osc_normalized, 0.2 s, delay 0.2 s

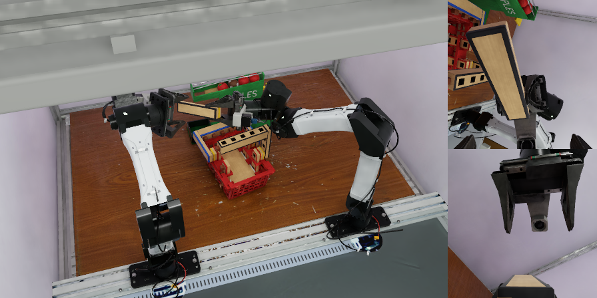R 260 104 347, 5 99 16, 43 -16 89, 31. L 244 183 387, 43 -82 -37, 32 -25 92, 71. Camera -598 311 1164, 65 -19 -74, -27 -96 1

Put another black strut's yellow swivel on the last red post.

[-0.010, -0.002, 0.011, 0.005, -0.038, -0.003, 1.00, 0.000, 0.000, 0.002, 0.005, -0.003, 0.000, -0.59]
